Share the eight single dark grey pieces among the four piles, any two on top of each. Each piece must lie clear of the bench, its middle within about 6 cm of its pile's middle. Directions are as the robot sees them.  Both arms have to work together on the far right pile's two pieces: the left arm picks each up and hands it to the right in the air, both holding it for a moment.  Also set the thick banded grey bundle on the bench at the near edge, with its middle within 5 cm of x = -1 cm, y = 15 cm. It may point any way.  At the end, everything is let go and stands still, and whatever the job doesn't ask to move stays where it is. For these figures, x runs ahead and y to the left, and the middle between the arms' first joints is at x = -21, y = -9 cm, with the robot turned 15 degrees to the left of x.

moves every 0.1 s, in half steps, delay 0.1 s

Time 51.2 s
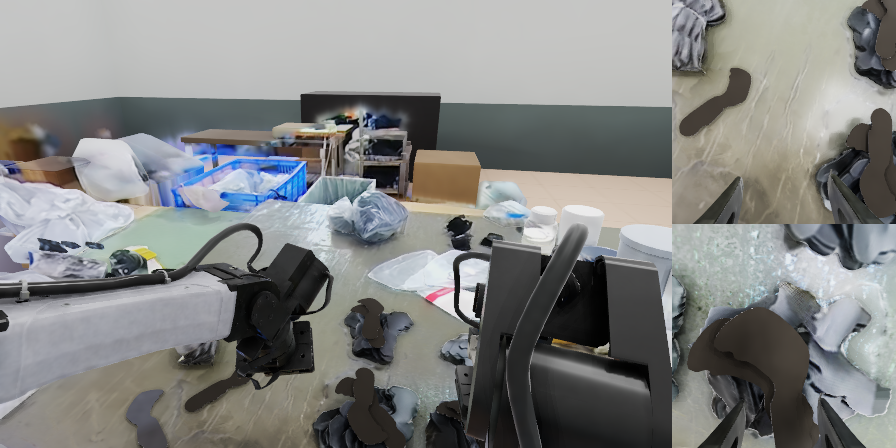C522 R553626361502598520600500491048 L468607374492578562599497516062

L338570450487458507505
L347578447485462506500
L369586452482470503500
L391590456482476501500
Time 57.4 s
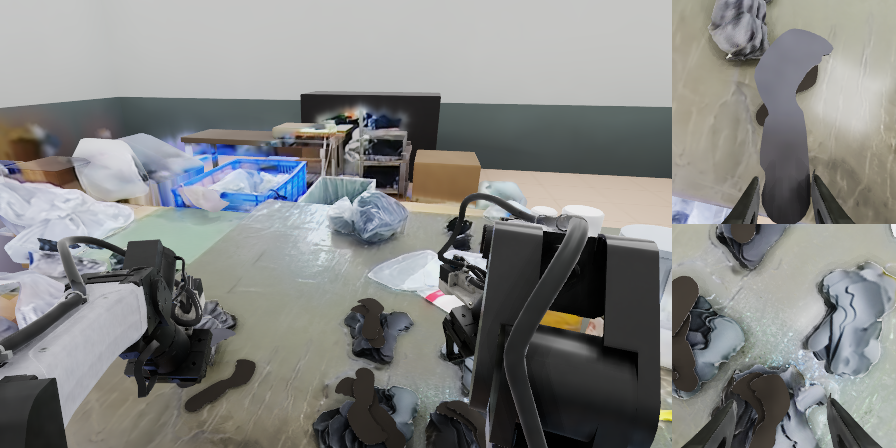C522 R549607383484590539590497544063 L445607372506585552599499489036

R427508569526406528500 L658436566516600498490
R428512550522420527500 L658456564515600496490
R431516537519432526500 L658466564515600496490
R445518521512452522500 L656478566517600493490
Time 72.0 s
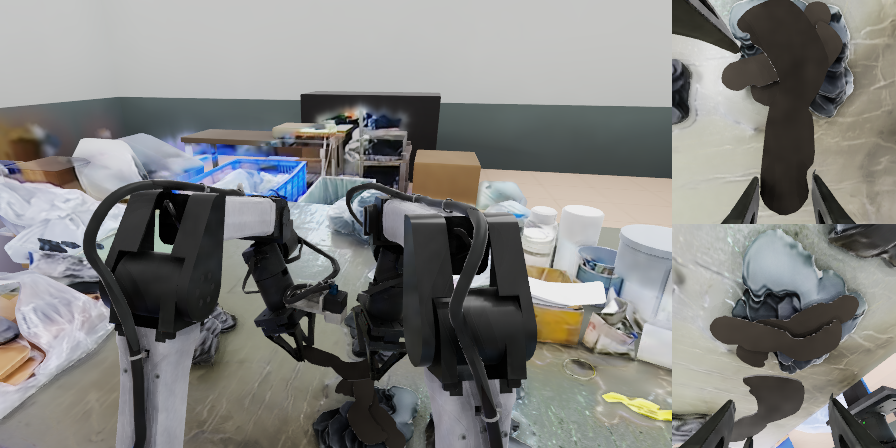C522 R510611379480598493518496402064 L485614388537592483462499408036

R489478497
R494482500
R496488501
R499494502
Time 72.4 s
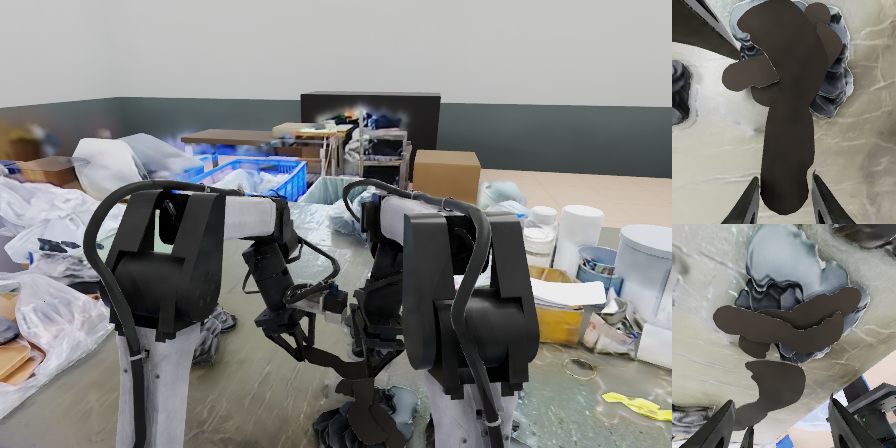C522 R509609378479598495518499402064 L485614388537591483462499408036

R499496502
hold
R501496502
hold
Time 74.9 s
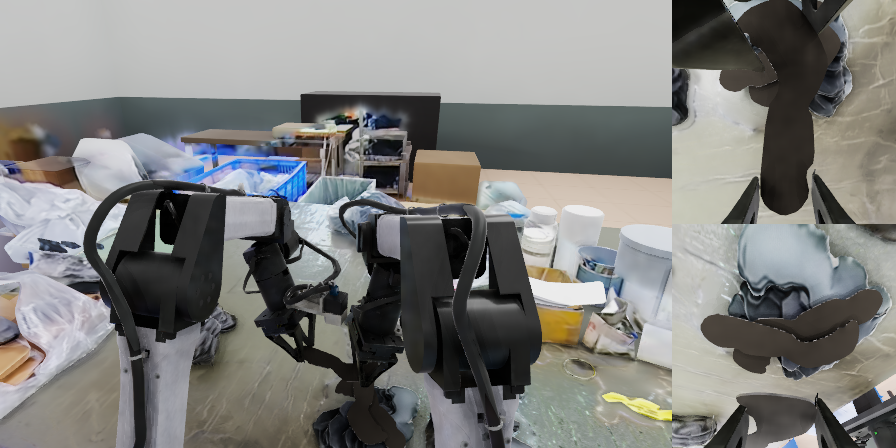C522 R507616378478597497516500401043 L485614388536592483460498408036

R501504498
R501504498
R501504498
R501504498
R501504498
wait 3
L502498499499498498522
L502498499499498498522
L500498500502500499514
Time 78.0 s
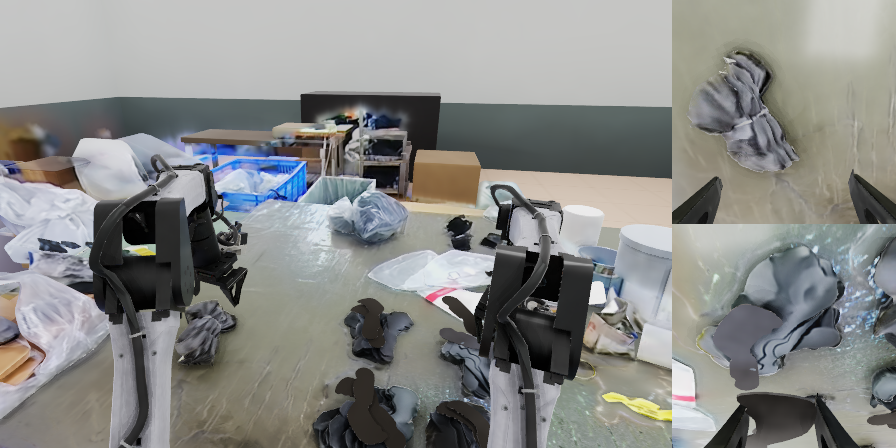C522 R569618404484597516440503420043 L436608423506599514593499464091

R528566513495528505490 L440564530489428507500
R516552504495518503490 L460554513487450506500
R510546497495512503490 L472544503486466504500
R506542490491508504517 L479538499489480505500
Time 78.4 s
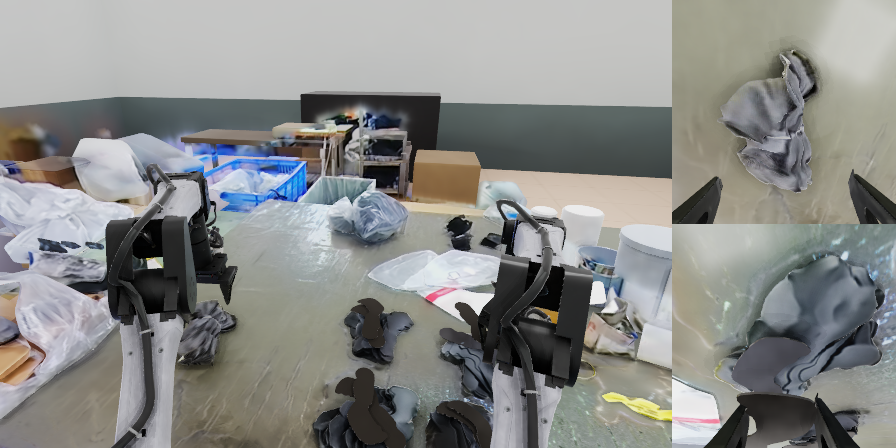C522 R573624408485597518431503428043 L429614428501599511600499495091

R505536486491506504517 L481534497491486504500
R505530488493506504512 L482530494491490504500
R505526488493506504500 L482530494491494504500
R505528488493504504500 L484530494491494504500
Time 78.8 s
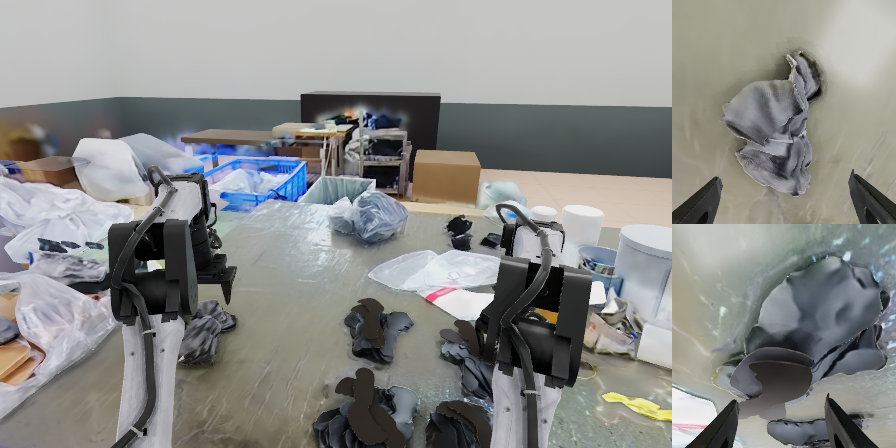C522 R573626408485597518430502429059 L429614429501599510600499501091

R505526488495504503500 L484530494491496504500
R503524489495504503500 L486526495491496504500
R502516493 L491518496492498502500
R500506500 L494506500
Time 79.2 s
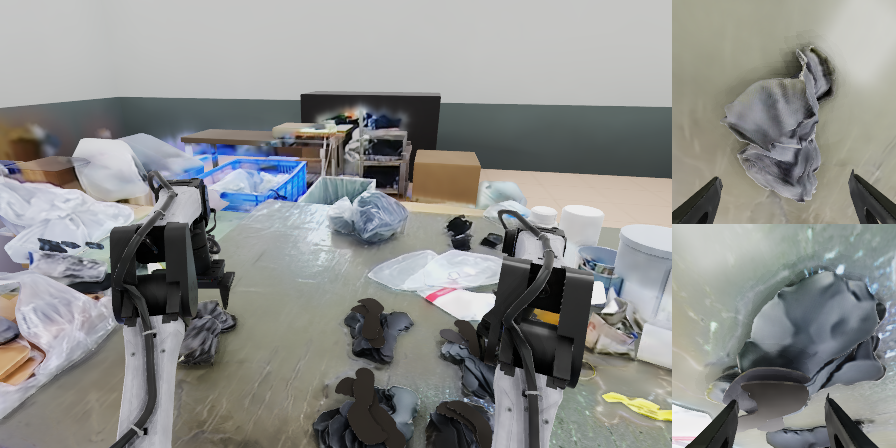C522 R573629406484598516429500430059 L427618428499600506600501502091

hold
L501496502
hold
hold
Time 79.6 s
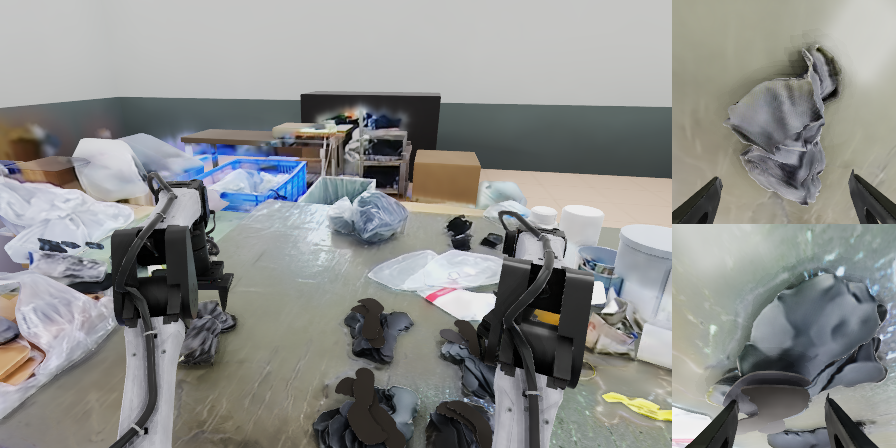C522 R573629406484598516428500430059 L427618428499600506600501503091

hold
hold
hold
hold
hold
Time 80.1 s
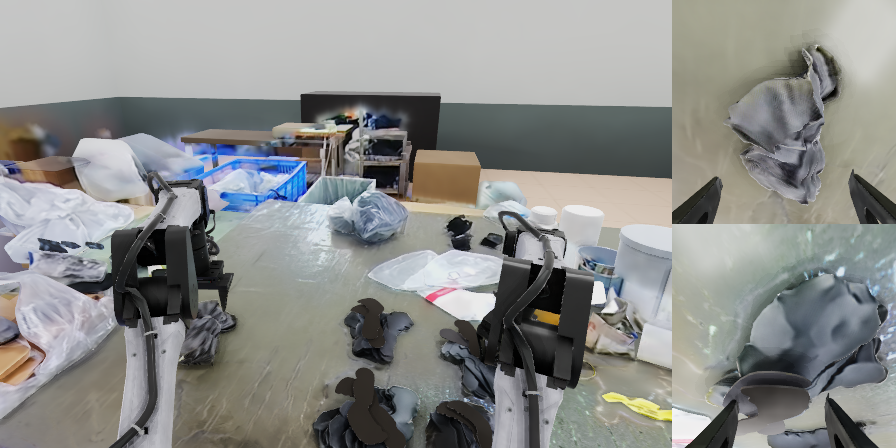C522 R573629406484598516428499430059 L427618428499600506600501503091

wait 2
L499506498
L499512496498500501500
L498518492496498499500
L496520493494498500500
L496522493493498498500
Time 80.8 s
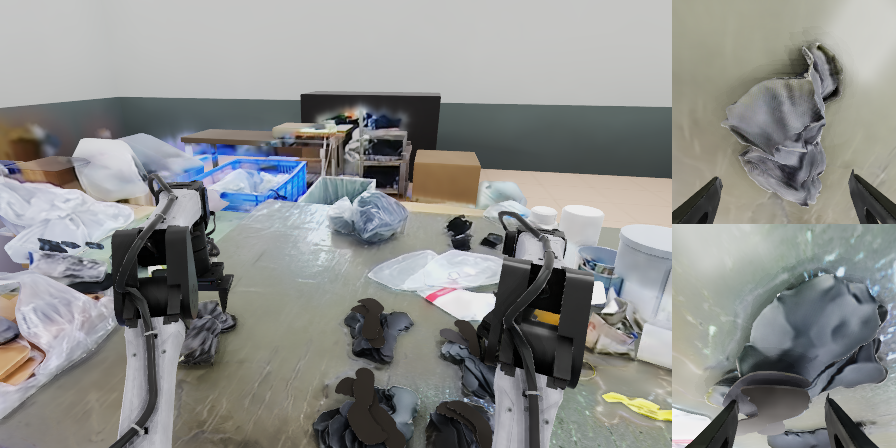C522 R573629406484598516428499430059 L427619428499600505600501503091

L496526491493498498500
L496524491494498500500
L497520488494498500500
L497526488491498498500
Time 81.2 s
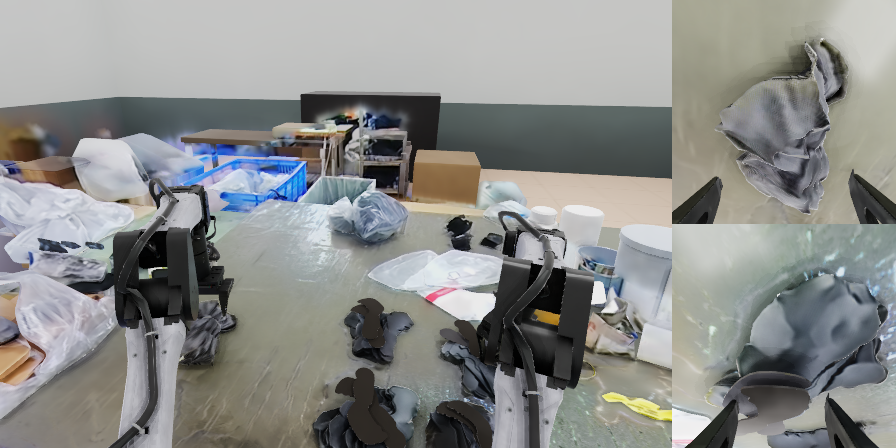C522 R573629406484598515428499430059 L427621427499600503600501503091

L497528490493500498500
L496530493493498498500
L496528493494498500500
L496532493
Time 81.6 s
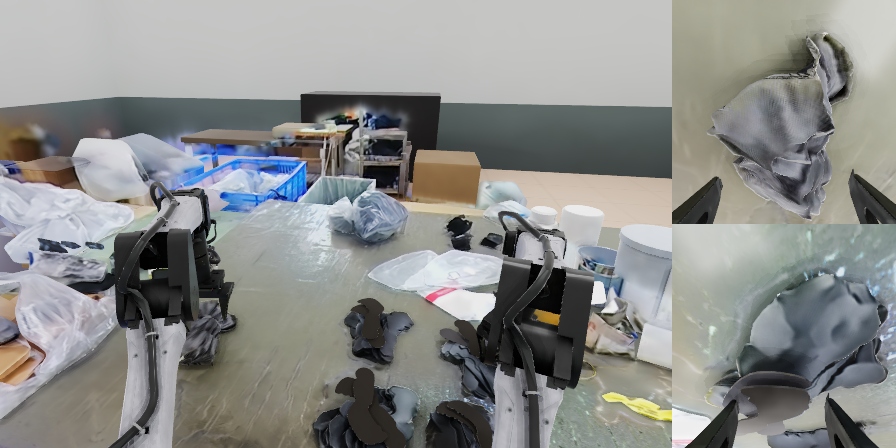C522 R573629406484598515428499430059 L427624427500600501600500503091

L496532493
L497532490
L497528490
L498524492
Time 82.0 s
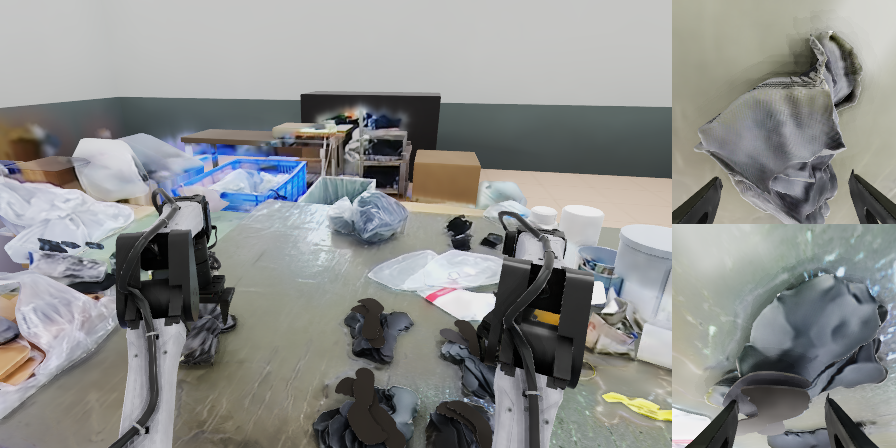C522 R573629406484598515428499430059 L427627427500600500600500503091

L497522490
L498520492
L497520490
L498518492
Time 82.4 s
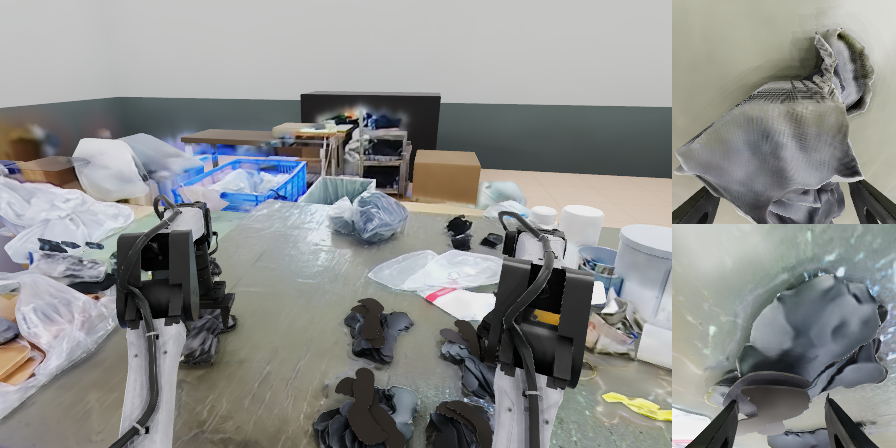C522 R573629406484598515428499430059 L427631427500600499600500503091

L497516497
L497512497
L497510495
L497510495
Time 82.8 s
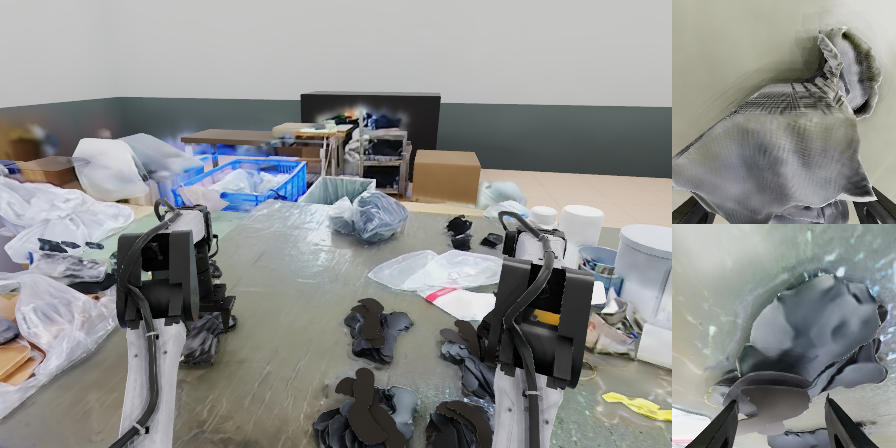C522 R573629406484598515428499430059 L426632427500600499600500503091

L497510495
L498510492
L498510492
L498508492
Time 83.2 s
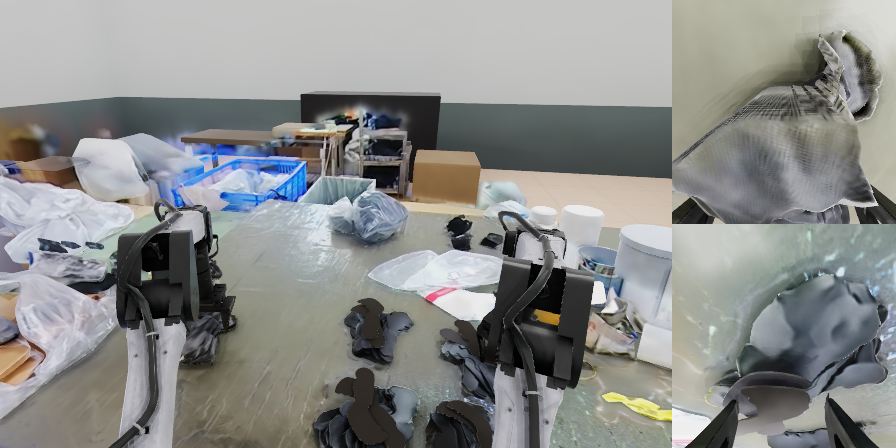C522 R573629406484598515428499430059 L427633427500600499600500503091

L497500497
L498496499
L498496501
L498496501
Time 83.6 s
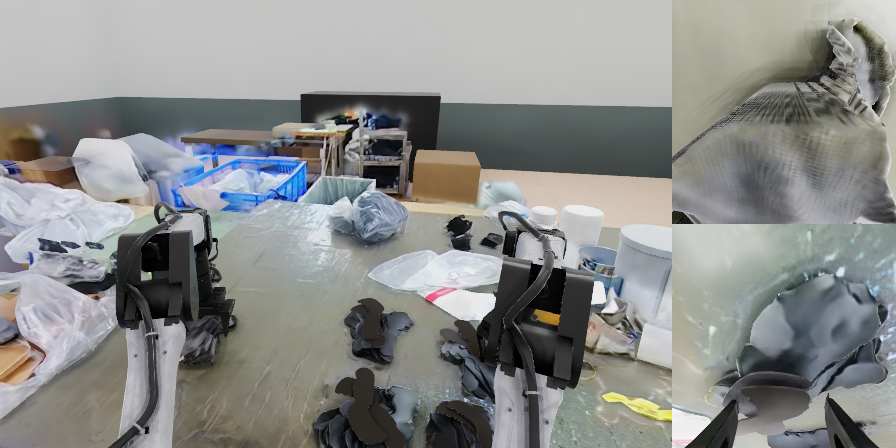C522 R573629406484598515428499430059 L426634427500600498600500504091

L499494502
L499494502
L501494502
L501494502
L501494502
L501494502
L501494502
L501494502
L501494502
L501494502
L501496502
L501496502
L501496502
L501496502
L501496502
L501496502502502499464
L501496502502502499464
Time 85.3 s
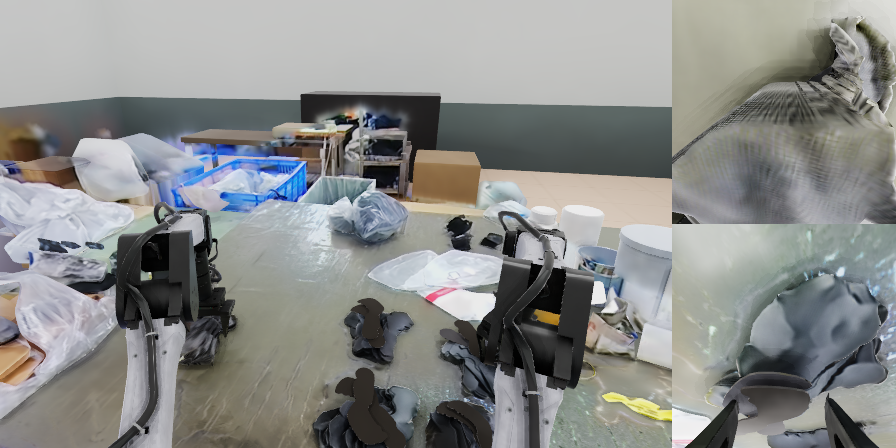C522 R573629406484598515428499430059 L426634427500600498600500504088

L500496500502500499472
L500496500502500499472
L500496500500500500473
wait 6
L501496502
L501496504
L501496504
L501498504
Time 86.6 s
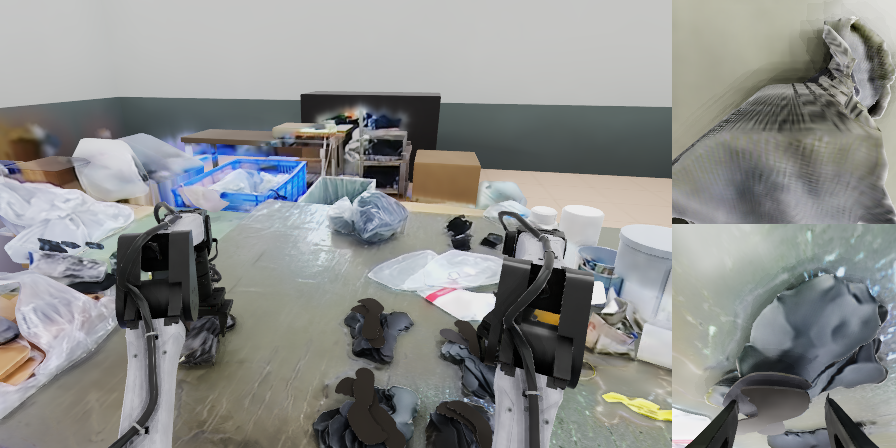C522 R573629406484598515428499430059 L426634427500600499600501504084

hold
hold
hold
R500494500 L501488498
R500486500 L503476495
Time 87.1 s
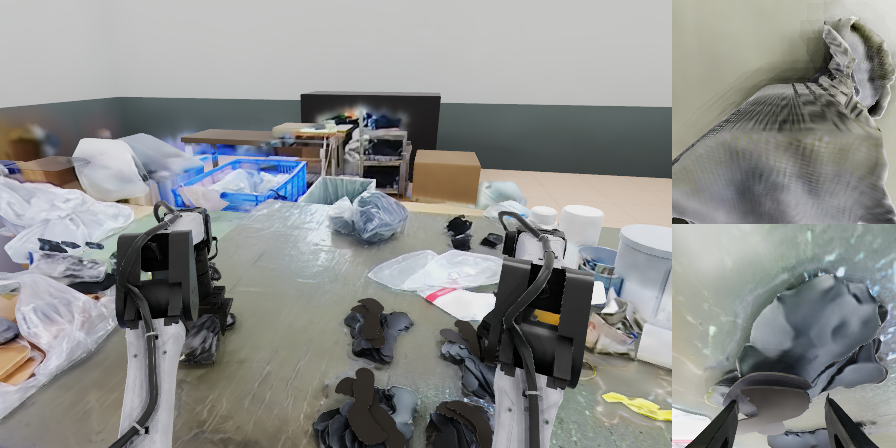C522 R573629406484598515428499430059 L426633427499600499600501504084

R500468500 L515454477502504499490
R503450503505500497500 L527434462
R504434501511488489500 L545432420502508499490
R502424493512476484500 L559440395502508499490
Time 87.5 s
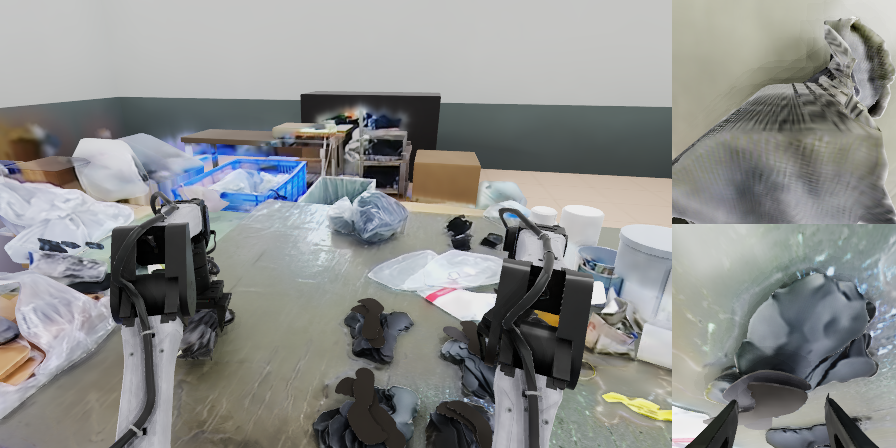C522 R573628405483598514428498430059 L427626422500600499600501503084

R501414473507446473500 L572466375498510499490
R503404458503422464500 L575488368496510499490
R505404449496402460500 L572508365494508500490
R503414448487392458500 L569518364494508500490
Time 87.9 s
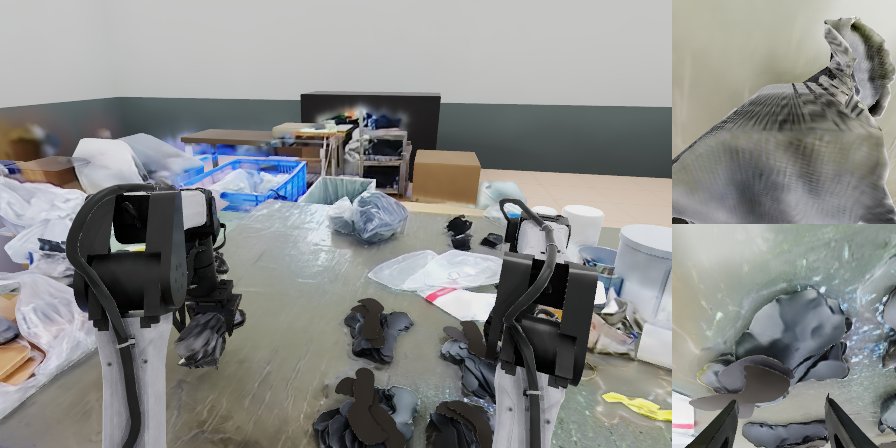C522 R573622400487599509447501416059 L438617403499600501600501497084

R503420456491386457500 L566526367494506500490
R508418461496384455500 L566530367494506500490
R508414450503382456500 L561542372494504500490
R508414444511382454500 L556552377494504500490
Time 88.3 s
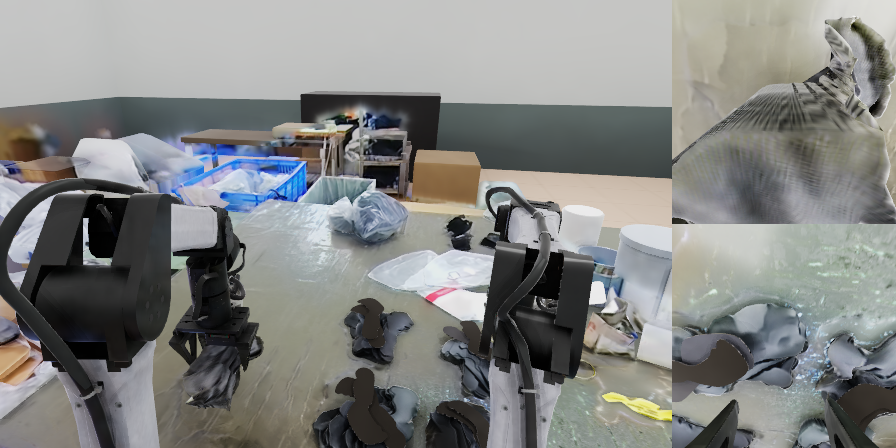C522 R572616391503600499504499400059 L451618380500600502600500491084

R503420439513382457500 L543564404494502500490
R497424435513382457500 L530572426492500500490
R495430435516384460500 L515566457490498503490
R497436435517384462500 L507556473490498503490
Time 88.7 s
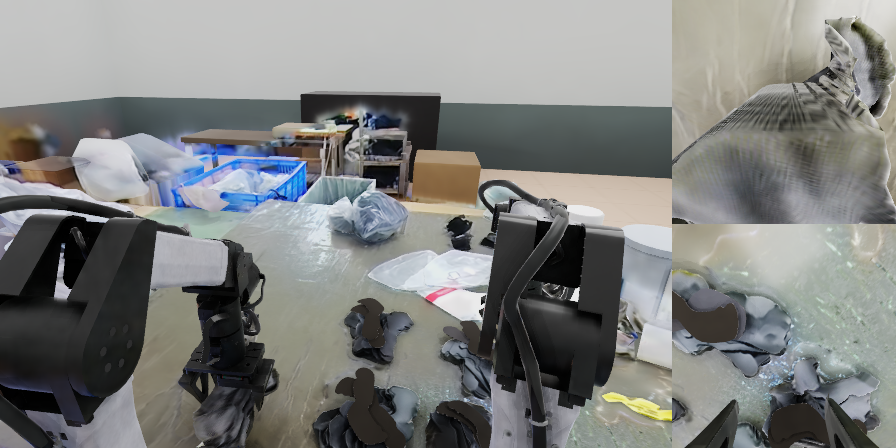C522 R571609382518597517558503418059 L457626369500600502599500488084

R496442439519392470500 L502544483492498502490
R494448446521400476500 L499544480490498501490
R489456457520412482500 L499544473486500502490
R484458469521422486500 L499544473486500502490
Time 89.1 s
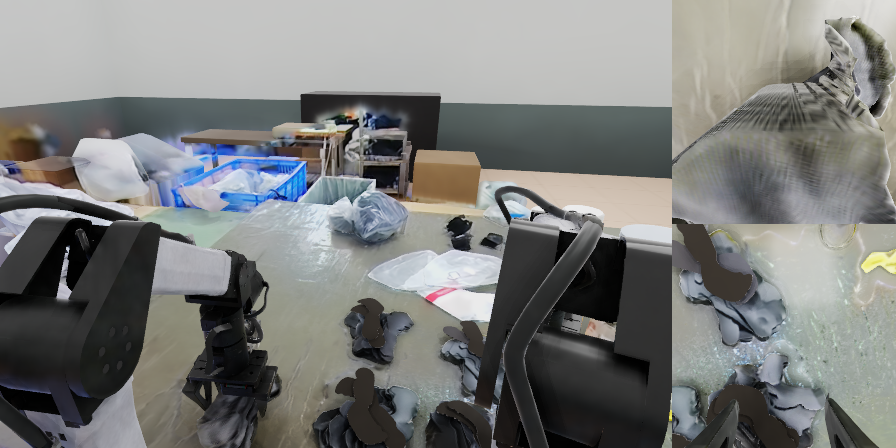C522 R573604373519593532586500449059 L457627370500600505599500489084

R483464482516444492500 L498540476486500502514
R483466490515462494500 L498538476486500502510
R487468497511476495500 L498536476488500503508
R491470498511486495500 L498534476488500503500
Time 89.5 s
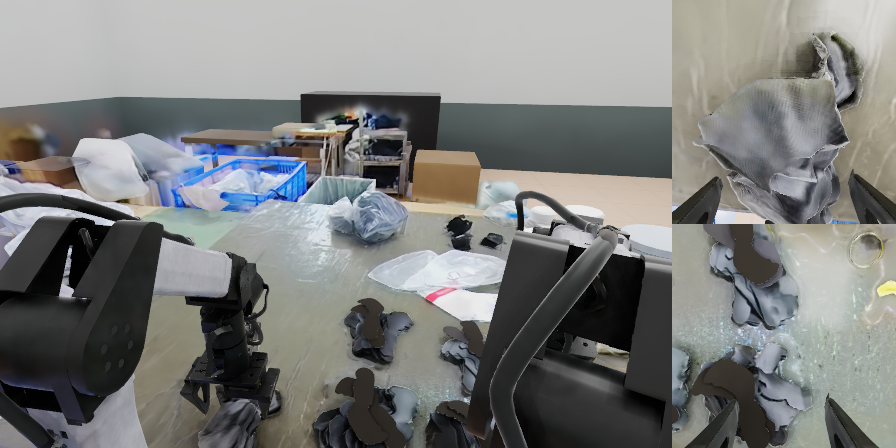C522 R571603370511591540596500473059 L457628370500600505599500489091

R496470499509492496500 L497536474486500502500
R496470499509496496500 L499536471486500502500
R498470499510498497500 L498530478488500501500
R498470499510498497500 L500518485492500502500
